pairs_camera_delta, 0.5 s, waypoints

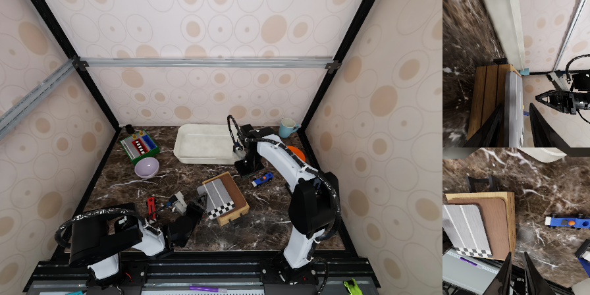R 96 123 742, -15 65 75, 89 -24 38, 20. L -72 207 734, 39 -58 71, 23 -69 -69, 41. Camera 795, 1 -64 -77

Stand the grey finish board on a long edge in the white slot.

R: position x=+14 y=+7 z=+12 rotation rx=-1.9 ry=-0.1 rz=-1.0 grip=+1 | L: position x=+6 y=-1 z=+6 rotation rx=-0.9 ry=+0.0 rz=+1.4 grip=+1
